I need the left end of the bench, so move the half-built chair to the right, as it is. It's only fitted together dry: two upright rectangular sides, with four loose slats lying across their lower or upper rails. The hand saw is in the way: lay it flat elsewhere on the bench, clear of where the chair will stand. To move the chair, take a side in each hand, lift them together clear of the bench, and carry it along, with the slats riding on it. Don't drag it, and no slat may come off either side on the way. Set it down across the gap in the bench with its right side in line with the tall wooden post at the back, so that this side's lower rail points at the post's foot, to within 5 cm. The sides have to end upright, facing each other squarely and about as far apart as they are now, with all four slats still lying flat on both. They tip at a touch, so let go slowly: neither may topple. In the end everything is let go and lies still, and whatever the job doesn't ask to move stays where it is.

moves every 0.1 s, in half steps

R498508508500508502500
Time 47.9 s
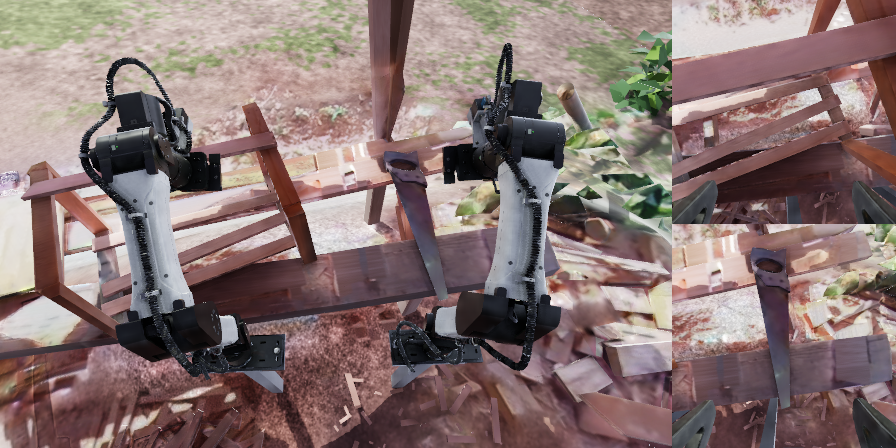C559 R565647368500587550600498504094 L427647365499587550600499504094

R499518516499514504500
R499536533498530508500
R497550551497544512500
R499566569499562516493
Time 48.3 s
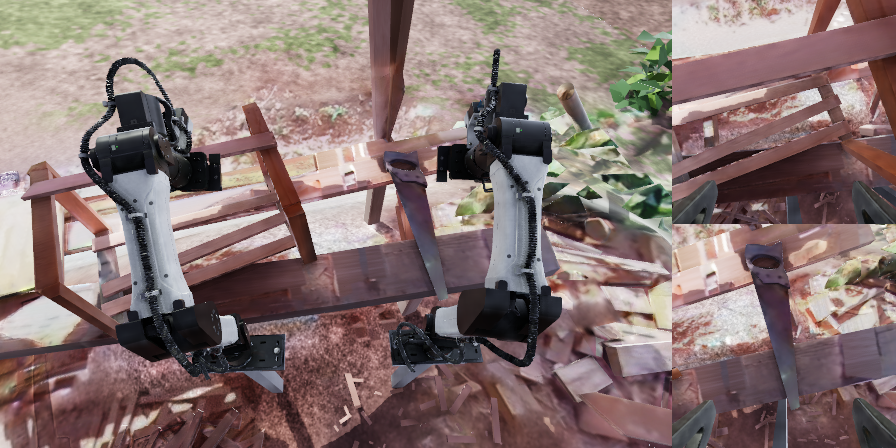C559 R563653371502588547600502492093 L427647365499587550600499504094

R500576584501574516493
R503580591502584519492
R505578593504590517500
R506578593504592517495
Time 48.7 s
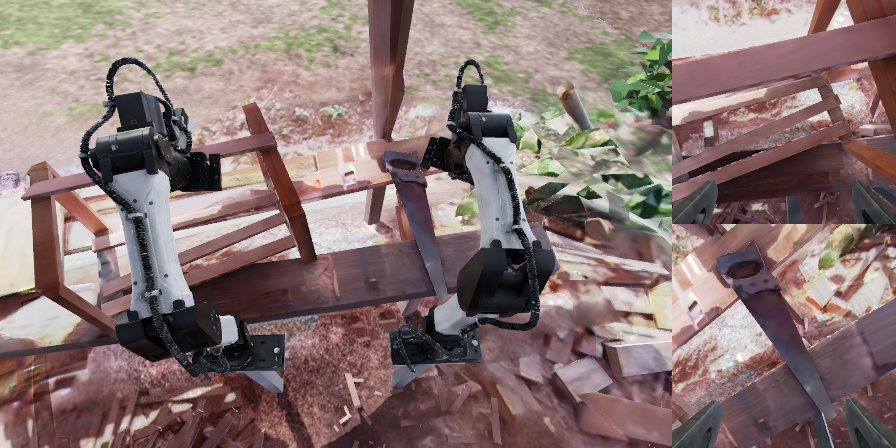C559 R562666382509591541592508463084 L427647365499587550600499504094

R505578591504594517500
R503580589504592519494
R503576589504592517495
R501566592509592516494
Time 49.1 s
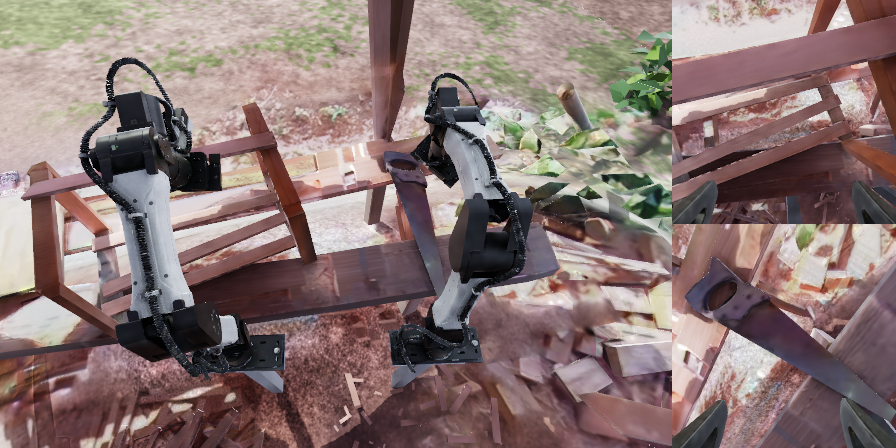C559 R561682394516594530568511428078 L427647365499587550600499504094

R499562592509592516500
R498566587507592516494
R498572584502592517500
R498576575499588516495
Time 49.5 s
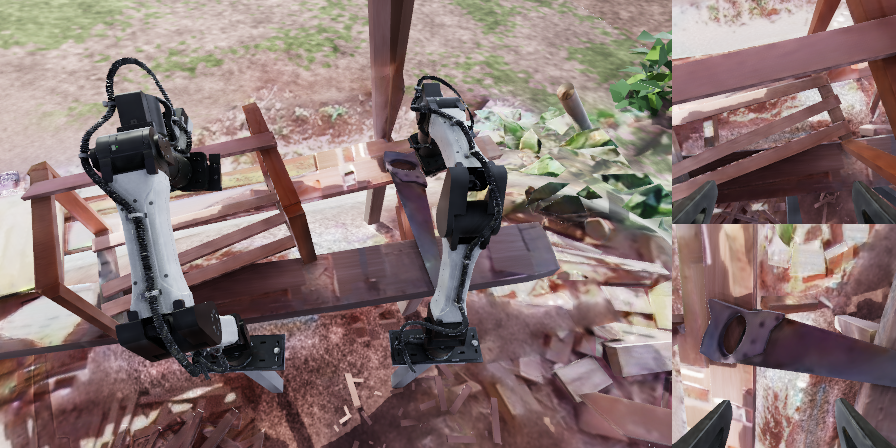C559 R560696412519595524527519405070 L427647365499587550600499504094

R495578562495582515500
R494582546490558510500
R490586535487536505500
R488590528484520501500
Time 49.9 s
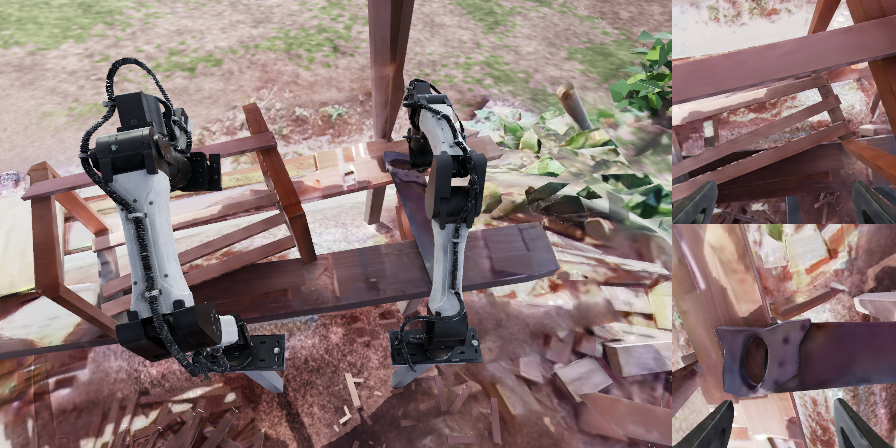C559 R559709425519596520500520402068 L427647365499587550600499504094

R485592530482512500500
R486578519482508498500
R490566506482504498500
R495540485482504498500
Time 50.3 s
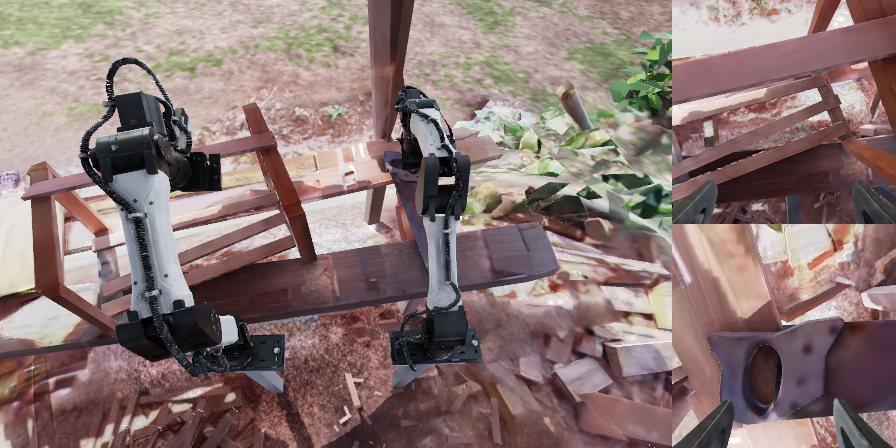C559 R557720432519597517497518402068 L427647365499587550600499504094

R498520479484504499500
R497510475486504499500
R497512475486502499500
R498518471486502499500
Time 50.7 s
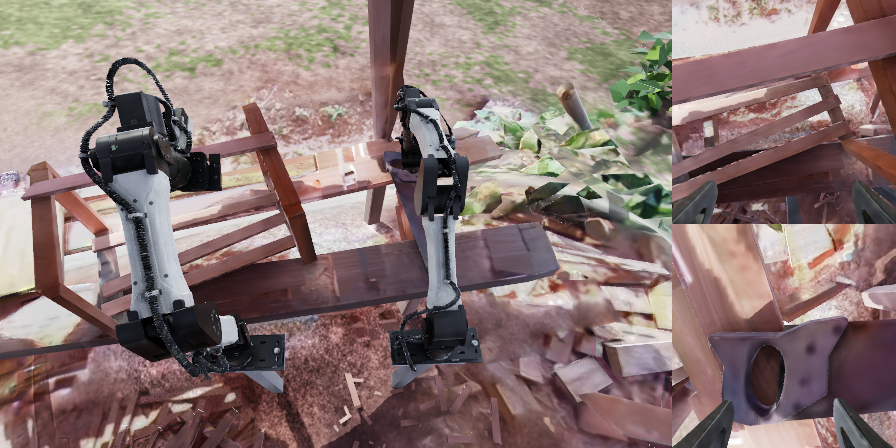C559 R557720433519597517496518402068 L427647365499587550600499504094

R498518471486502499500
R499516475486502497500
R499516477488502497500
R499512485492500498500
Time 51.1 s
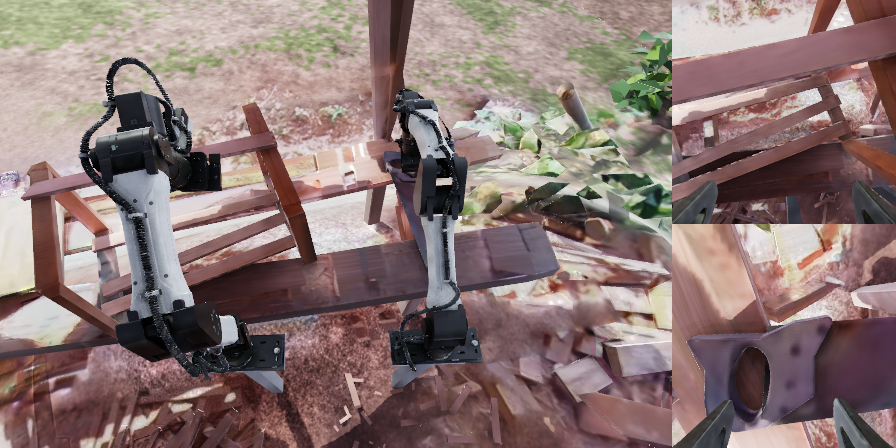C559 R557722430519597512496513401068 L427647365499587550600499504094

R501502494
R504496499
R504496501
R504496501
R504496501
R504498501
R504498501
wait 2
R498514502498500500500
R493528503496500501500
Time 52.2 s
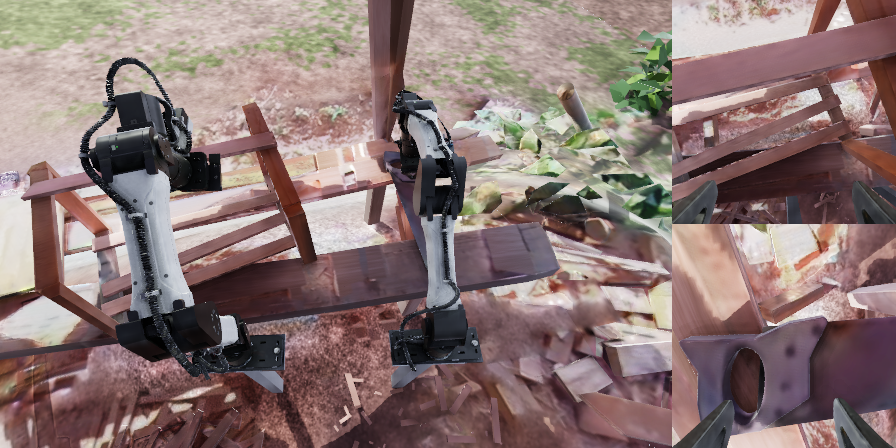C559 R557723429520598510496511401068 L427647365499587550600499504094

R495544505494500501500
R496560507494500501500
R497556505
R499544506
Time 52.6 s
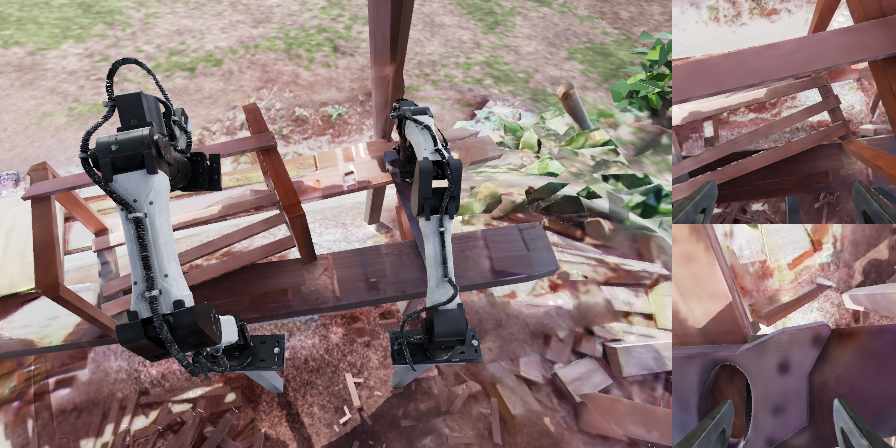C559 R557730429520598506496507400068 L427647365499587550600499504094

R499530512
R501528515
R501526513
R500524510
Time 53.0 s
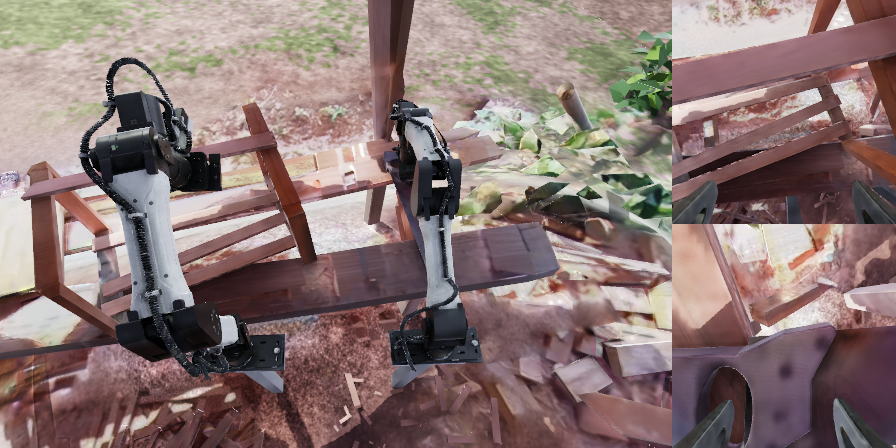C559 R557731429520598506496507400068 L427647365499587550600499504094

R498524508
R498522508
R500520510
R500518510
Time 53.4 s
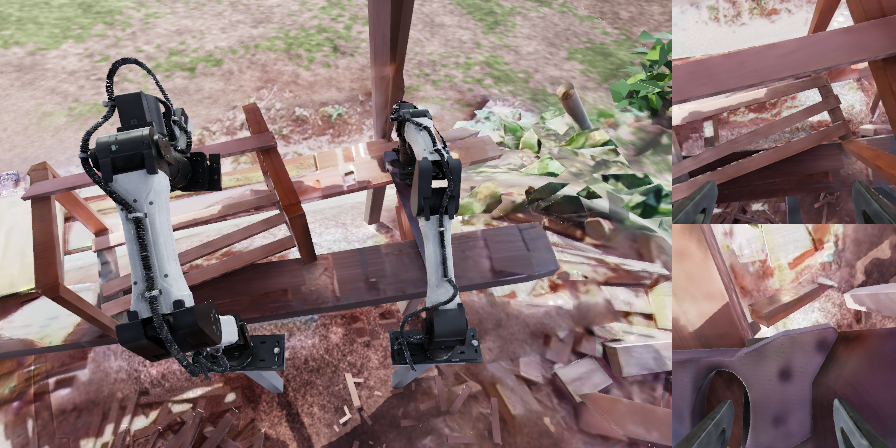C559 R557732429520598506496507400068 L427647365499587550600499504094

R498516510
R498510508
R499510506
R499510506
R497510503
R497510503
R499510504
R499510504
R499510504
R497508503
R497510503
R497510503
R499510504
R499510504500500500460
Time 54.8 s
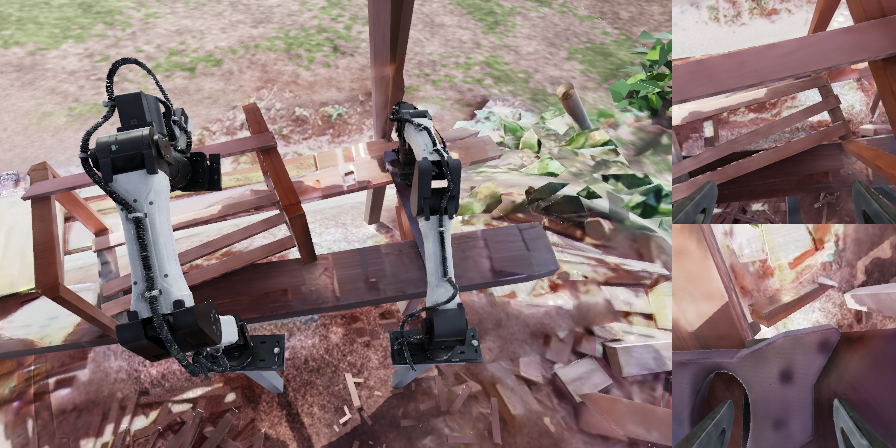C559 R557733429520598506496507400060 L427647365499587550600499504094

R499508504502500500460
R499508506502500500460
R499508496498500502460
R497508495498500502460
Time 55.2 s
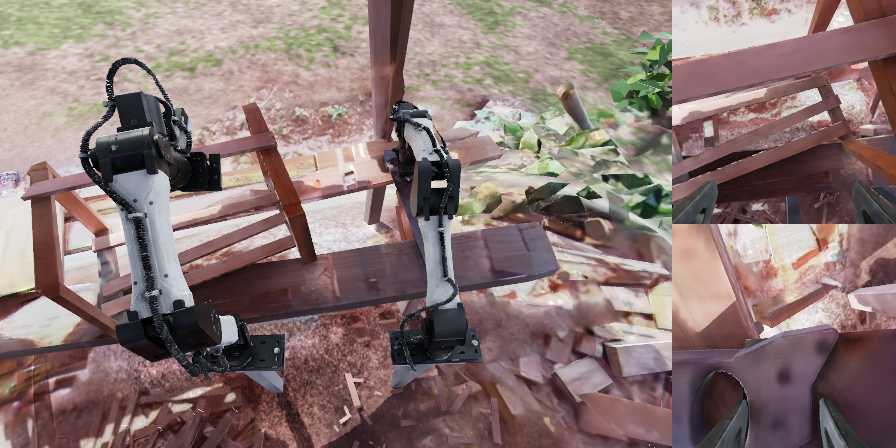C559 R557733431520598508496509400050 L427647365499587550600499504094

R497508495498500502460
R498496491
R500484490
R501464486
R502444480
R500434480
R501422478
R500422480
R500424480
R500424480
R501424478
R500424480
R500424480
R500424480
R500426480
R501428484
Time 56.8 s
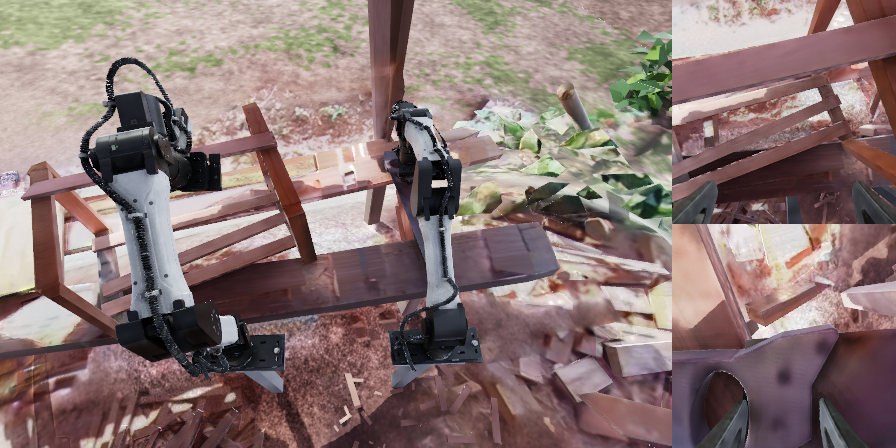C559 R556730428519598504496505400050 L427647365499587550600499504094

R503436495
R503454503506500499490
R503478505
R503502505
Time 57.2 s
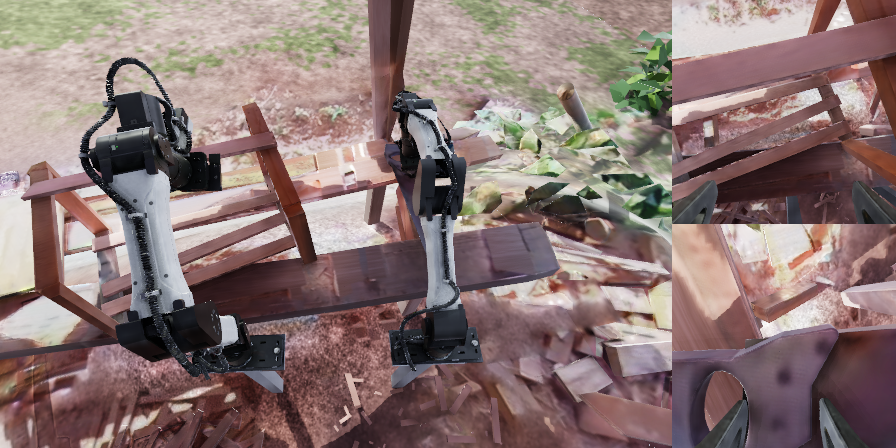C559 R556722427519598507496508400050 L427647365499587550600499504094

R503512503
R503510505
R503510505
R503510505
R503510505
R501510504
R501510504
R501510504
R501508504
R515508505500496498490
R532508505500494498490
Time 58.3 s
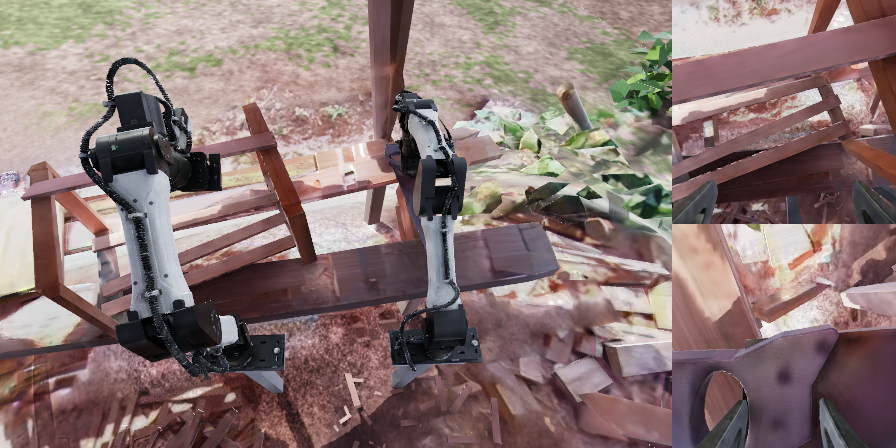C559 R557722428519598507497508400050 L427647365499587550600499504094

R563508503500488498490
R588508499500484500490
R605506496498480500490
R610490501502476500490
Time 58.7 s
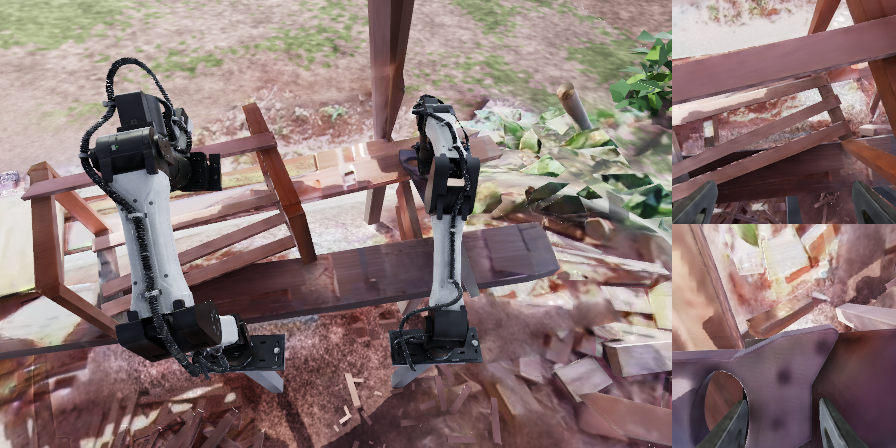C559 R572726427519598505501505400050 L427647365499587550600499504094

R603480514506472501490
R596484521508472502490
R581490524508472502490
R570506525505472503490
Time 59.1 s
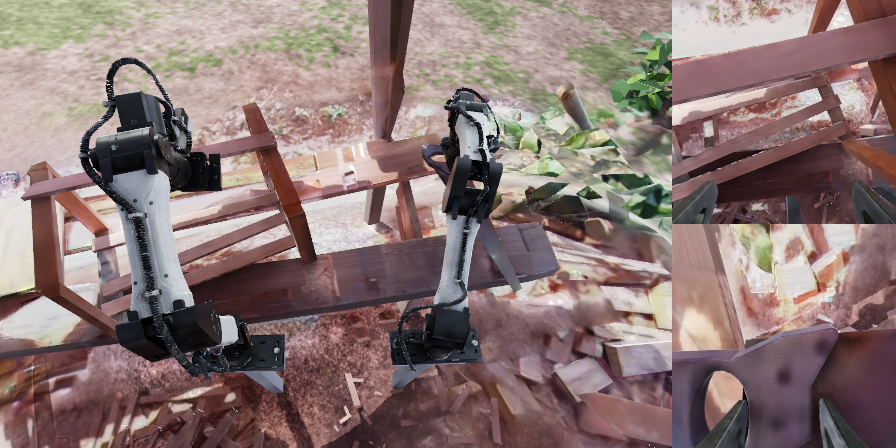C559 R589722428520597511509509401050 L427647365499587550600499504094

R544538516497478503490
R521562507493484505490
R498570498490488506490
R490566498492492507490
